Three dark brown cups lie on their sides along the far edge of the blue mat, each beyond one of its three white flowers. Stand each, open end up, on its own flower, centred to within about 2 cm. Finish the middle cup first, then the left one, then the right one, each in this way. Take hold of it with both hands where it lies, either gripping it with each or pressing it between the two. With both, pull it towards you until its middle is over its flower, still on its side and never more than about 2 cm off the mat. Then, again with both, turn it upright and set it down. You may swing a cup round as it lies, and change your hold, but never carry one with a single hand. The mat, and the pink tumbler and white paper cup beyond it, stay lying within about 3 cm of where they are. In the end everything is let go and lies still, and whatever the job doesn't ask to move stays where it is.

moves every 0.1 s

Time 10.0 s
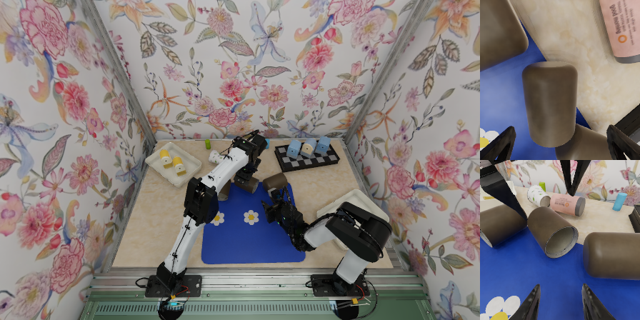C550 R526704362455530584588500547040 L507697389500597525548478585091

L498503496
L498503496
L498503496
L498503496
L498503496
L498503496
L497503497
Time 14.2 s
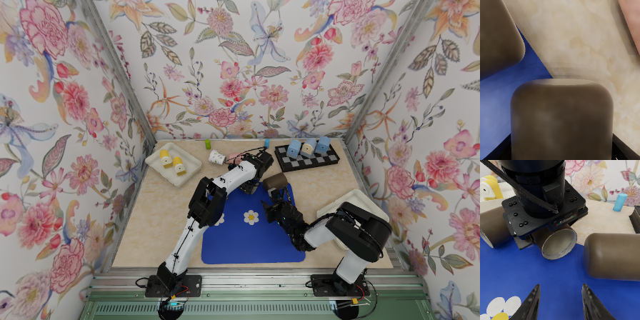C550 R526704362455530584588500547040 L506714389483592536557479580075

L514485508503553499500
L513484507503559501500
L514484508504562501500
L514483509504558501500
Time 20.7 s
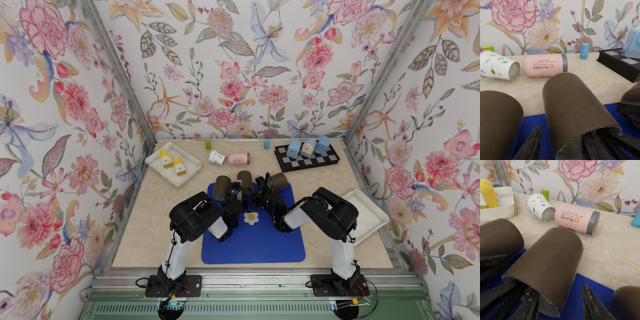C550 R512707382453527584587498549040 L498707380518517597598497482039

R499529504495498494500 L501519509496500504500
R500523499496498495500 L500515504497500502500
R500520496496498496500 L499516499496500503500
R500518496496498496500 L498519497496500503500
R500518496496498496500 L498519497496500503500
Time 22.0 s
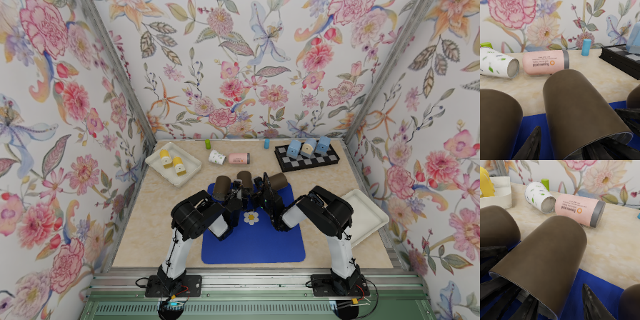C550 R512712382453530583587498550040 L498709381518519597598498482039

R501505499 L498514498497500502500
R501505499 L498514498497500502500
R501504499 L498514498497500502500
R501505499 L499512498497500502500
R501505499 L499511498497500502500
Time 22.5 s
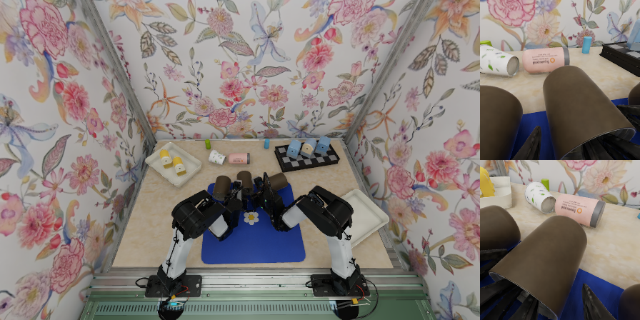C550 R512712382453530583587498550040 L498710381518520596598499482039

R501505499 L499509499
R501505499 L499508499
R501505499 L499509499
R501504499 L499509499
R501503499 L499509499
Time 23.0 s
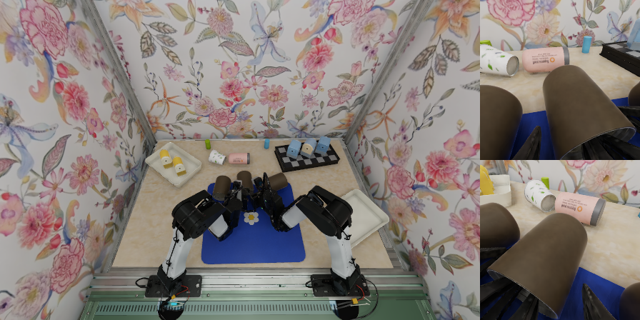C550 R512712382453531583587497550040 L498710381518520596598499482039

L499508499
L499509499
L499508499
L499507499
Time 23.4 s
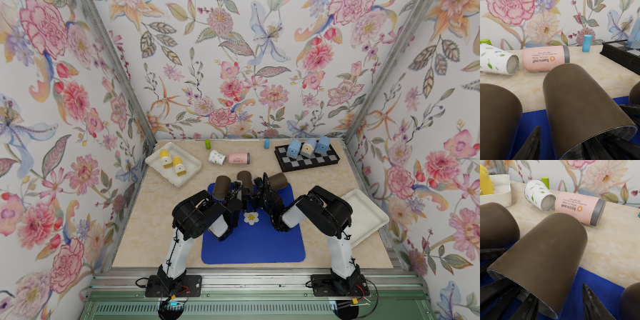C550 R512712382453531583587497550040 L498711381518520596598499482039

L499506499
L499506499
L499506499
L499506499
L499506499
L499506499
L499505499
L499504499
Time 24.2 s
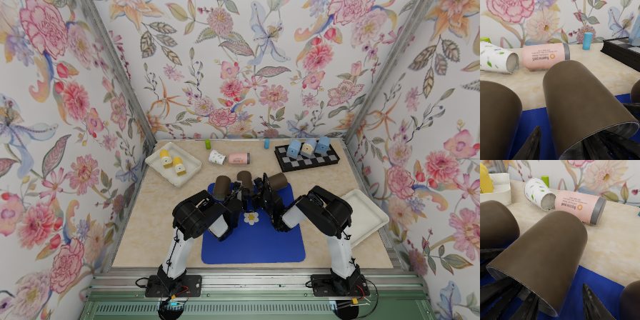C550 R512713382453531583587497550040 L498712381517521596598500482039

L500502500
hold
hold
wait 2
R500499501500500500494 L500500500500500499494
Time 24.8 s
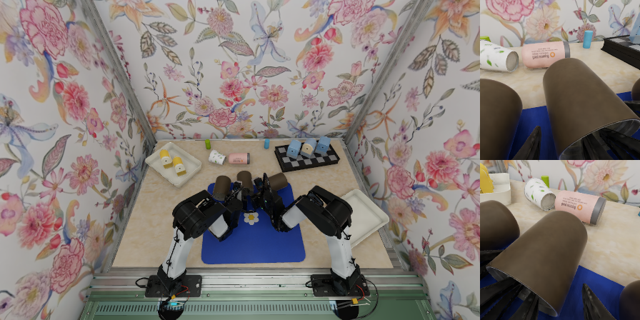C550 R512713382453531583587497550039 L498712381517522596598500482038

R500499501500500500494 L500500500500500499494
R500499501500500500489 L500500500500500499489
R500499500500500500489 L500500500500499499489
R500499500500500500489 L500499500500499499489
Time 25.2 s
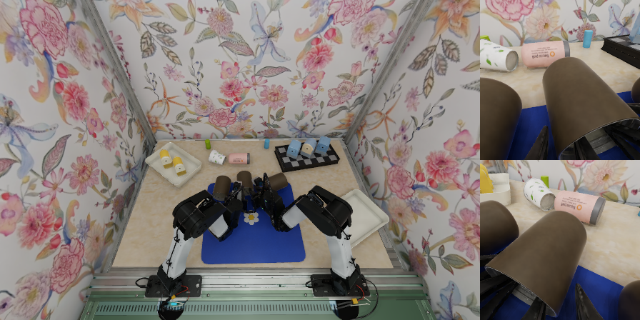C550 R512713382454531583587497550024 L498712380517522596598500482023

R500499500500500500489 L500499500501500500489
R500499500500500500489 L501499500501500500489
R499499500500500500490 L501499500501500500491
R498500499500500500491 L501498500501500500492
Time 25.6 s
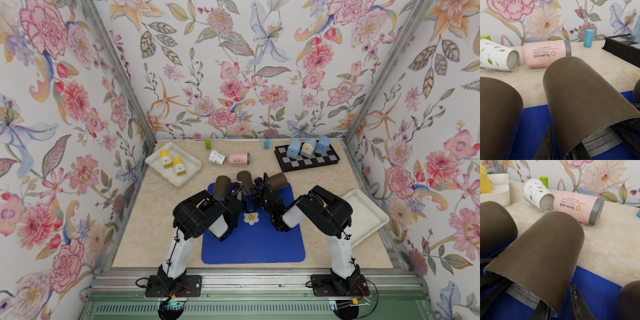C550 R512713382454531583587497549017 L497713381517522596598500483015

R499500499500500500494 L501498500501500499495
R499500499500500500494 L502498500500500498495
R499500499500500500504 L502498500500500499504
L501498500
L501498500
L502498500
L502498500
L502498500
L502498500
L501498500
L501498500
L501498500
L501498500
L502498500
L502498500
R505494487501500501500 L494500488500495500500
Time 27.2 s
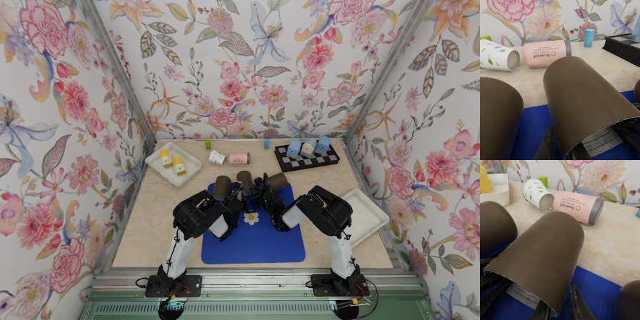C550 R512713382454531583587497549017 L497713380516522596599501483014

R510489475503499502500 L486501475499489501500
R514488459503498503500 L485502459499486501500
R514487451502497503500 L483502450499483501500
R514488451502497503500 L482504447499482502500
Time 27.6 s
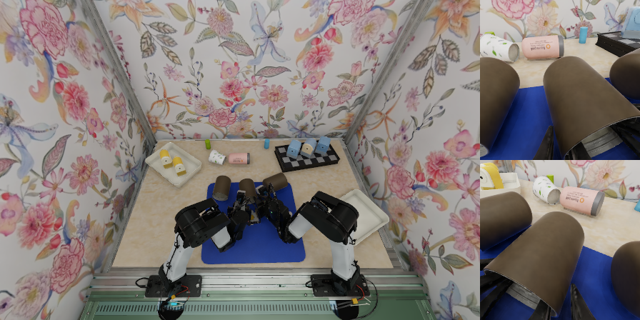C550 R516713371452531582586497551017 L501713369514523596599501485014

R514489451502496503500 L480505448499481504500
R513490453502496503500 L482503449500482504500
R513490454501496503500 L484501450501482505500
R510491459501497502500 L484500456502485505500
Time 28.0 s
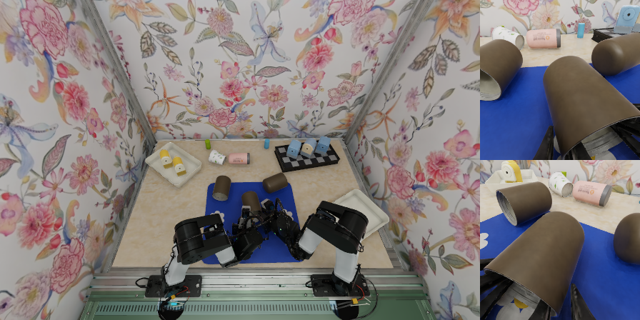C550 R520713352446532578582497557017 L505713349507524597600500492014

R508492465501497502500 L486499461502488506500
R504492475501498502500 L486498473503491505500
R501492482501498503500 L489497480503493505500
R499494491501499501500 L489496490502495505500
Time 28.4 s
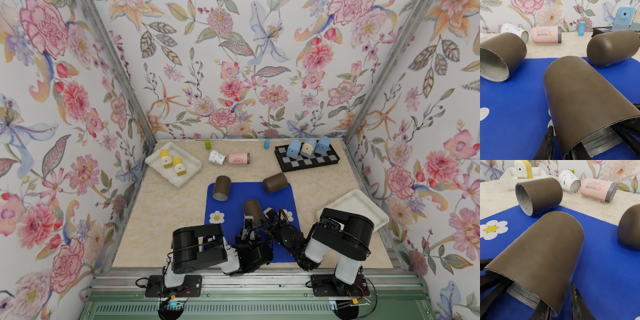C550 R521712343444532576580497560017 L507713340504524597600500496014

R498495496501499501500 L490496496502496505500
R498499498495499499500 L488498498497498505500
R499503498490500497500 L488500498493499506500
R500503497485500494500 L487498498488499505500
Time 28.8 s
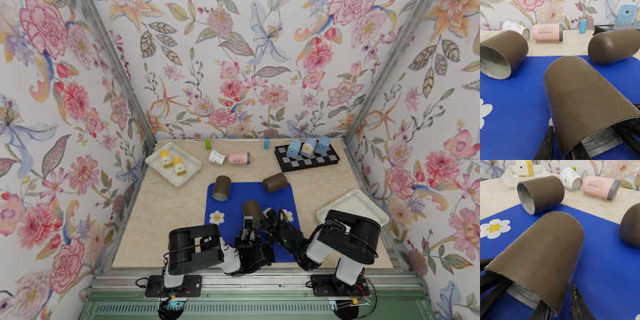C550 R521712343444535575579498561017 L506712339503527596600499497014

R501503495482500493500 L487497497485500505500
R502501494479500492500 L488496497483500505500
R502499493478500492500 L488495496481501504500
R502497493476500492500 L489493495479501504500
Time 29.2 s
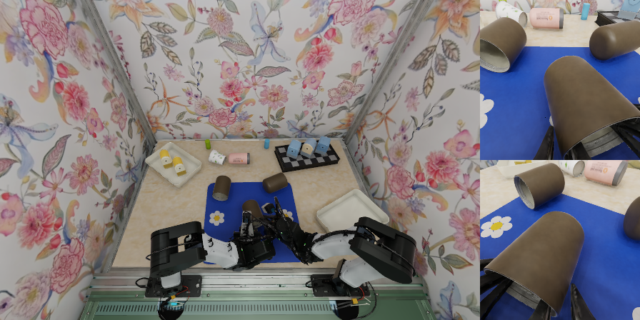C550 R521709342446550568580505560017 L506709339505543590600494497014

R502494492475499492500 L490492495478502503500
R503492491473499492500 L491491493475503502500
R504490488471499491500 L493490491473504502500
R504492486467499490500 L494489490470506501500
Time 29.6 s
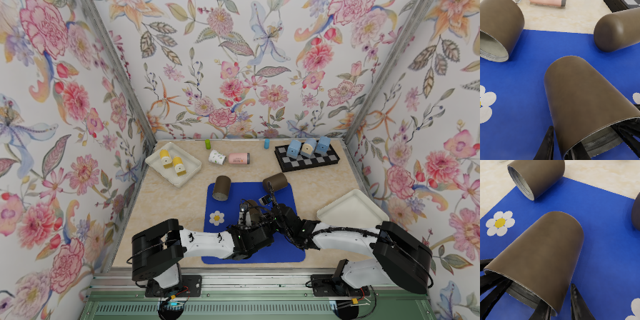C550 R520706342450567555581514557017 L505706339507563578599489500014

R506494485464499488500 L496489488467508501500
R506493484461499488500 L496492487463509500500
R506492483458499488500 L497495485460510500500
R507488483458498489500 L498492485460511498500
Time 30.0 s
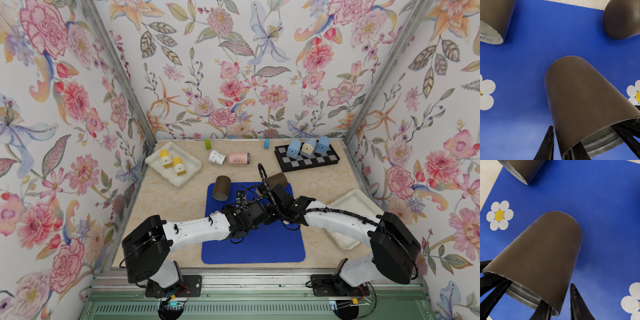C550 R519702344458586529584524549016 L504702340512584552598483505013

R507485482459497490500 L499489485461511497500
R509486483461498491500 L500491487463511496500
R509486484463498491500 L500491489466511496500
R509487485467498493500 L499493490470510495500
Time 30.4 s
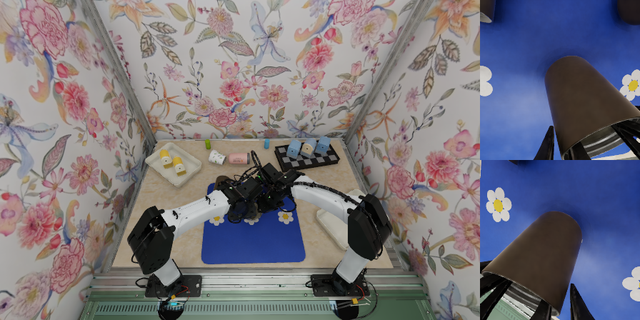C550 R519699345465594502587531539016 L504699341518595524597479511013

R508487486470499494500 L498493491473509495500
R508488486473499495500 L498494491476508496500
R508488487475499495500 L498494492478508496500
R508489488477499496500 L497496493480507496500
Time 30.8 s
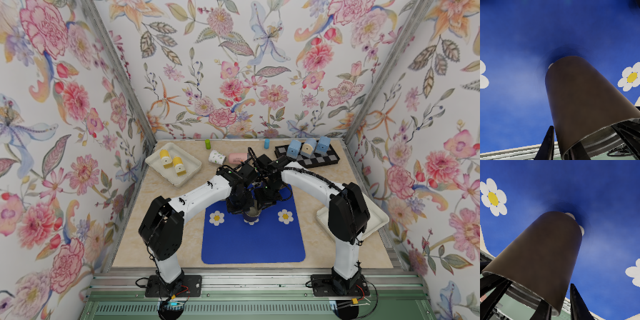C550 R518698347471593478589535529016 L503698343523597499596477515013

R507491488478499497500 L497498493482506496500
R506491489480499498500 L498498494484505496500
R506491489482499498500 L497497494485505496500
R506491491485500498500 L498497496488504496500
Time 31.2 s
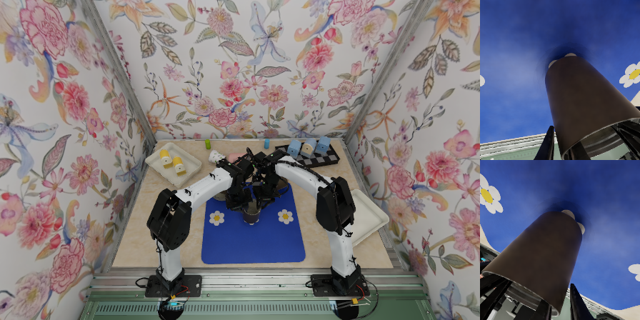C550 R518699348473590466590536523016 L503699344526596485596477518013

R506491492487500499500 L498497497490504497500
R507495491490500499500 L497502495493502498500
R508499490492500500500 L495507494495501499500
R508500489494500500500 L495508493496501499500
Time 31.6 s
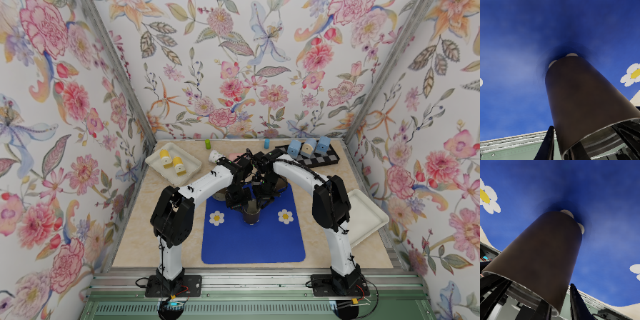C550 R518700348473589462591536521016 L503700345527595481595477519013

R508503489493500500500 L495510493496501499500
R508504489493500499500 L495511493496501499500
R509506489493500499500 L495512493496501500500
R508504489493500499500 L495509493496501500500
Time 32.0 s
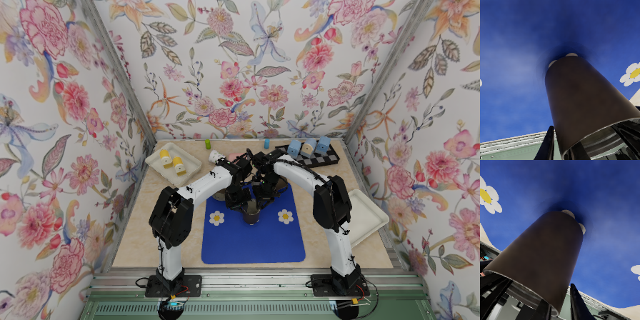C550 R518700348472589463590537521016 L503700345528594482595476519013

R508503490493500499500 L496505494497501500500
R508502491494499499524 L496504495497501499526
R507500492494499499524 L497503495497501499526
R509486494498499499515 L494490496500501501516
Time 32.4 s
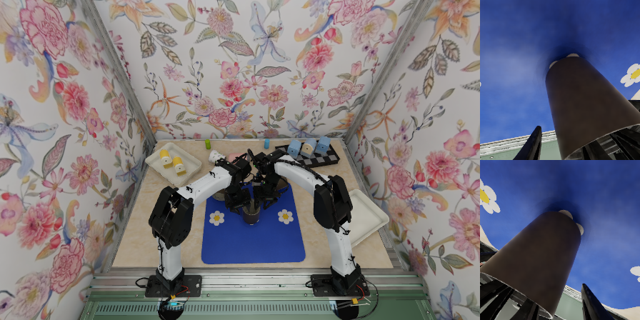C550 R519701348472588462590538521039 L503701344528594482595475519038

R510471495502499499500 L492477497504502503500
R514460499511499501500 L486466499513502505500
R519449502521499503500 L480455501523501506500
R519447504524499505500 L483453501525502504500
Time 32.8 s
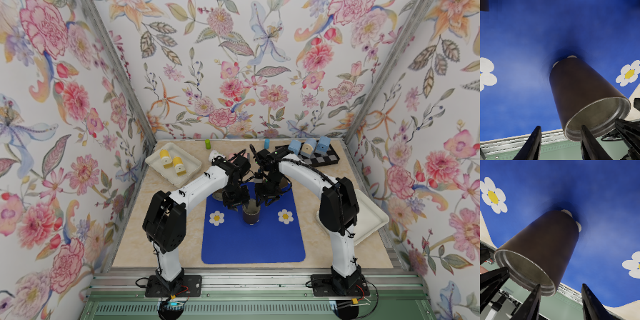C550 R521693349470591472589537526039 L500693345526596493595475516038

R516452505523499505500 L488460500523502502500
R509472504512499503500 L494478502513502501500
R504491501503499500500 L497492502505501501500
R504499498 L499498502
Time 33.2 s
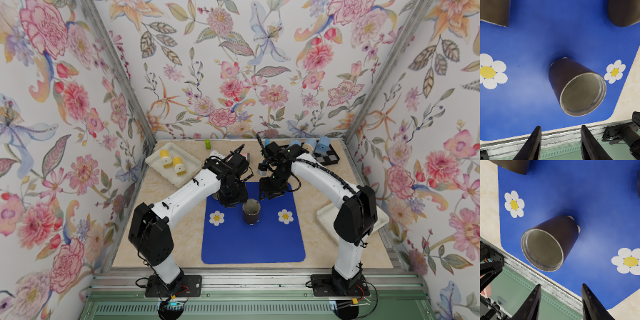C550 R522684351465593486587538531039 L499685345527596505595473512038

R505499496 L500498501
R505498496
R505498496 L500498501
R505498496 L500498501
R505498496 L499498501
R505498496 L500498501
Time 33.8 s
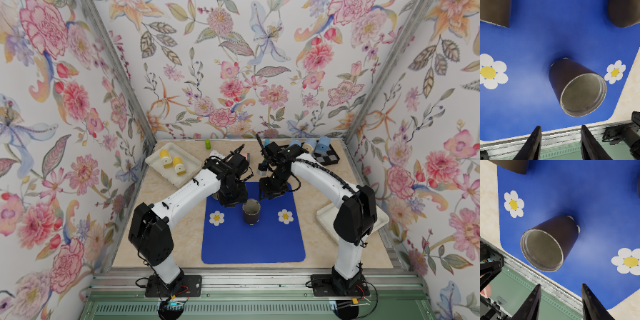C550 R522685351465593486587538531039 L498685345527596505595473512038

R505498496 L500498501
R505498496 L500498501
R504498497 L500498501
R503498498 L500498501
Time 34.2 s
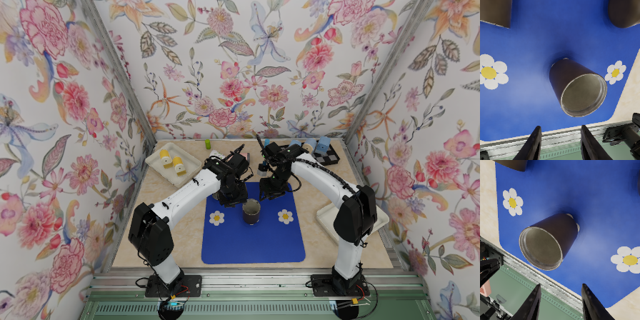C550 R522685350466593485587537531039 L498685345526596506596473512038

R503498498 L500498501
R502498499
R502498499
R502498499
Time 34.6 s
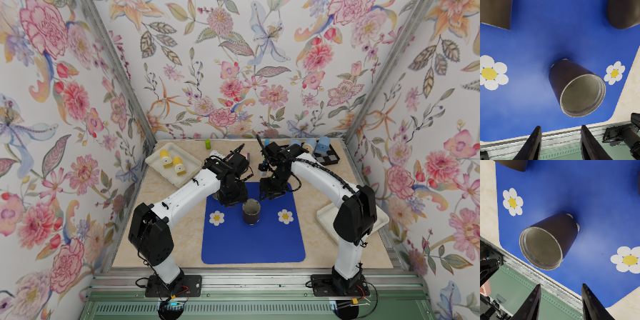C550 R522685350466593485587537531039 L498684346527596506596473512038

R501498499
R501498500
R501498500
R501498500
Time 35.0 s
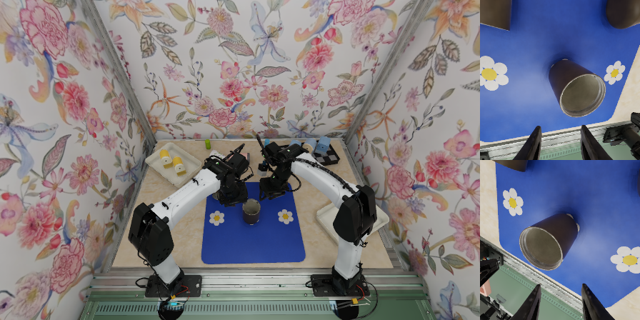C550 R522684350466593485587537531039 L498684346527596506596473511038

R502498499
R502498499
R501498499
R501498499
R492492508506506502500 L495501503498505500500
R482486516512512505500 L489502507496510499500
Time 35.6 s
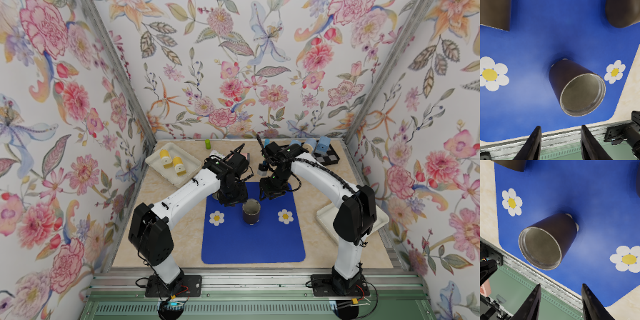C550 R523684350466593485588537531039 L498684346527596506596473510038

R466476523532522506500 L475501520496514498500
R452467525551528506500 L463502531496515498500
R440465514560530507500 L453508544498516502515
R434465515563533511500 L450514552500518506515
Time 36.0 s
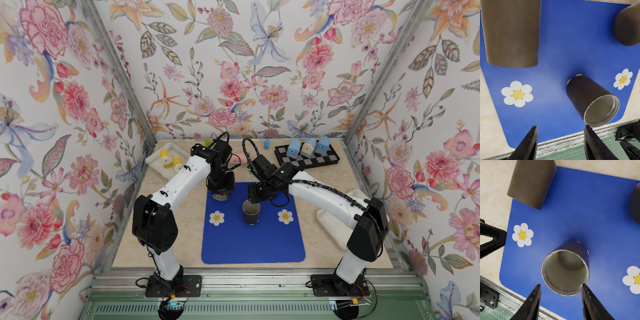C550 R511683350467592521592526530039 L487683357527596503596473502045

R437488519560535510500 L453524555501517511535
R442509520556536508500 L456531554502515516527
R446522521553534507500 L472532543502512520525
R449529519552532507500 L486531535503510522512
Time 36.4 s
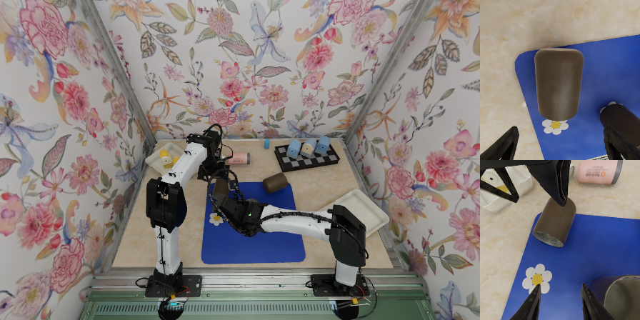C550 R489689349477567570597512521039 L474691377516599504598485490085

R463532519544525505500 L499528518501505518507
R474532519537519503500 L508527504500501513500
R484516520525513505500 L508518496499499507500
R488503519516508506500 L505511495500498503500
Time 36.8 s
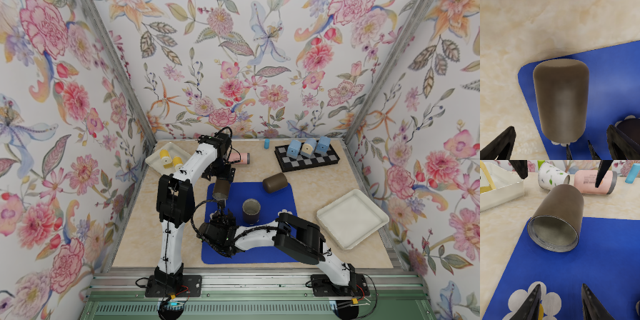C550 R479712353493541591600498509039 L476697381502600505598499483091

R494490512509505506500 L501507497
R498486507506504505500 L499504497
R501485503504503504500 L499500500501497500500
R502485501503502504500 L499498501
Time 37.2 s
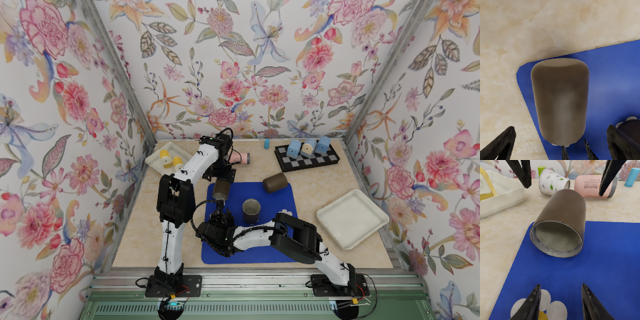C550 R478712355493538592600500508039 L476698380501600505599500483091

R502485501503502504500
R503485501503502504500
R502485501503502504500
R502485501503502504500
R503485501503502504500
R503485501503502504500
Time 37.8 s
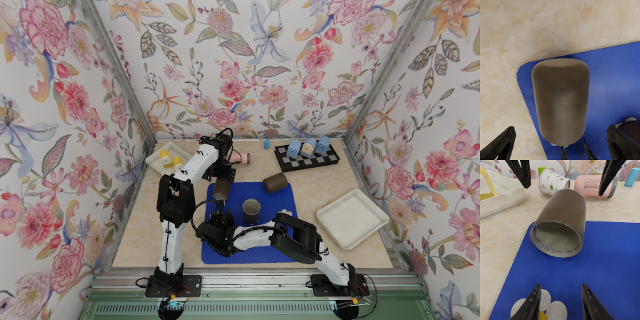C550 R478712355493538592600500508039 L476698380501600505599500485091

R502485501503502504500
R503485501503502504500
R502485501503502504500
R502485501503502504500
R502485501503502504500
R502485501503502504500
R503485501503502504500
R504476501505504508500 L501517504
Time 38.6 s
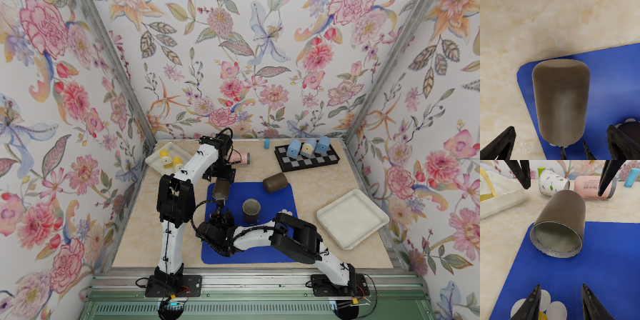C550 R478711355493537592600500507039 L476698381501600506599500485091

R505468502506505511500 L500535507501499499500
R504472502505504509500 L500548506
R502480502504503506500 L500552505
R501496501502502502500 L501543506500500500500
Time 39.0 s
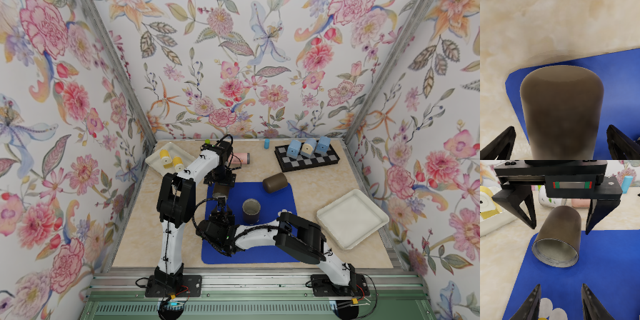C550 R478706355493534594600505505039 L476709381501600506599500485091

R500507500500501499500 L500537504499500500500
R500507500 L500527501497500501494
R500507500 L498521497496500501494
R500507500 L499514498496500501489
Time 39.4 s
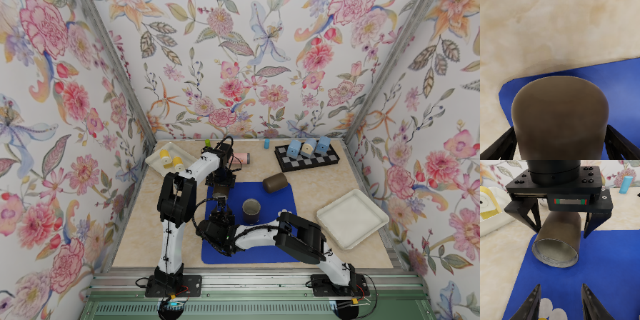C550 R478706355493534594600505505039 L477712382502600509599499485084

R500507500 L499509500498500500490
R500507500 L499509499497500500489
R500505500 L499509499497500501489
L499509499497500501489
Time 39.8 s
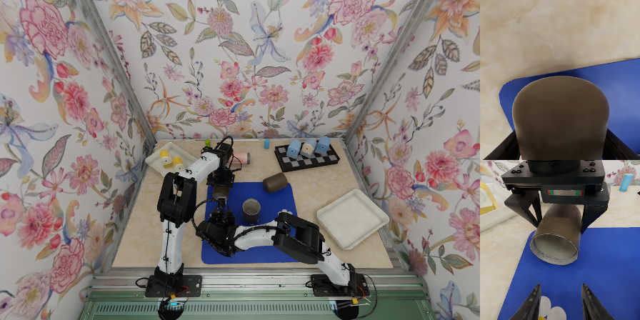C550 R478708355494535594600504505039 L477712382502600509599499485074

L499509499497500500494
R500498500 L499509499497500500494
L500507499498515500494
L500504500498530500504
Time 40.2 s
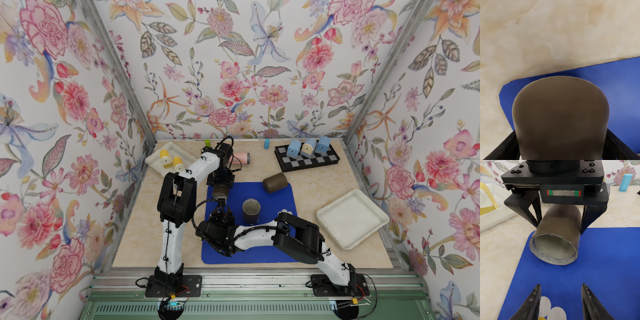C550 R478708355494535594600504505039 L477712382502600509598500480074

L500507499498543500500
L500510499497550500500
L500511498497542500500
L501511498497532500500
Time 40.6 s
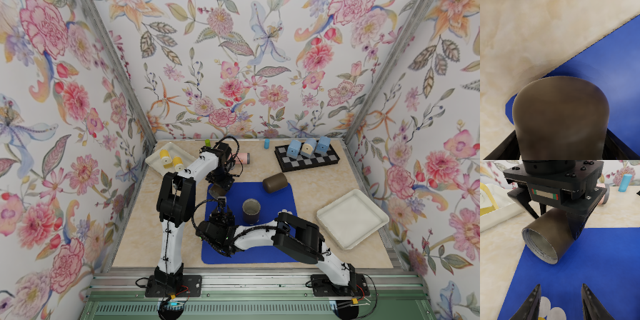C550 R479708355494534594600504504039 L476712383504600508583501445074

L502510498497518499500
L502509498497508499500
L502509498497503499518
L501509498497500499518
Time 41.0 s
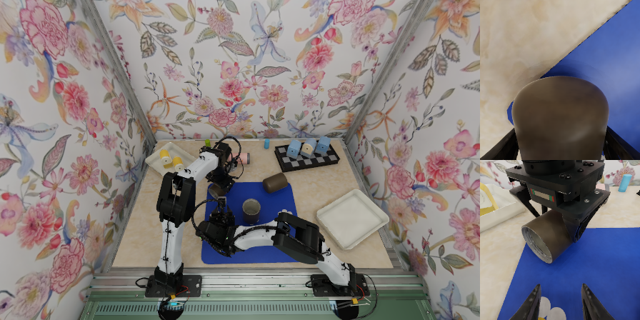C550 R479708355494534594600504504039 L476712383504600508578502437085

L506494496497504495512
L511480493498507490500
R497492499501504504500 L510460500512516471500
R496486497502509507500 L507443506526522453500
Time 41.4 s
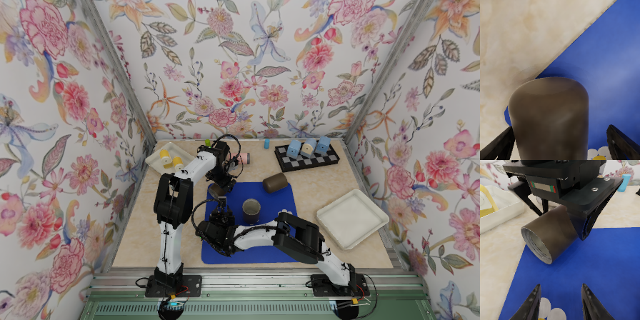C550 R478706356496534594600507502039 L478707381518598510574493433091

R492489495502511506500 L489440503540528445494
R491500492501512502500 L481441506552533443494
R496514495499510495500 L475468497558535452489
R503522501497509490500 L471488488561535459489
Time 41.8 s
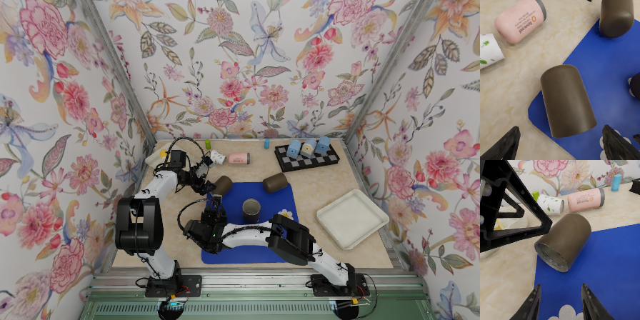C550 R472703356503532595599515492039 L463696378564567538557491418080

R511523511496507487500 L476520487549526470489
R512519518495504488500 L482537491537517479489
R515516520496503490500 L499534500522511487489
R514514520497502493500 L510528502509506491489
